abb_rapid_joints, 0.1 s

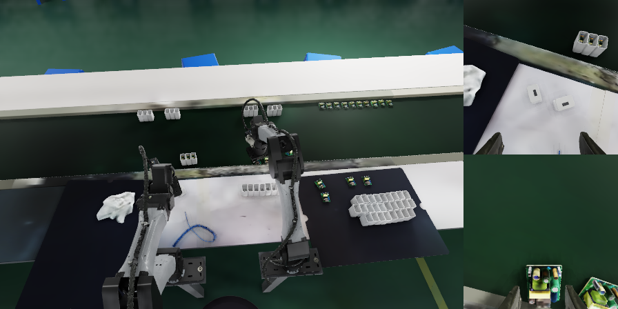R joints 6 140 103 -47 -1 -15, 474 -147 4, 10 4 -99, 36 -93 0, 40. L joints -2 55 34 -30 -14 -16, 269 232 178, 62 22 -75, 33 -94 -1, 66. Camera -157 8 984, 56 -3 -83, -7 -100 -1
T_ROB_R: MoveAbsJ [5.9,140.0,102.6,-47.1,-1.5,-14.9], vmax, fine, tool0;
T_ROB_R: g_MoveTo 39.5;
T_ROB_L: MoveAbsJ [-1.8,55.1,34.4,-30.3,-14.0,-16.1], vmax, fine, tool0;
T_ROB_L: g_MoveTo 66.2;

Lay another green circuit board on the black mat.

T_ROB_R: MoveAbsJ [5.7,141.5,104.9,-48.7,-1.4,-14.6], vmax, fine, tool0;
T_ROB_L: g_MoveTo 67.0;
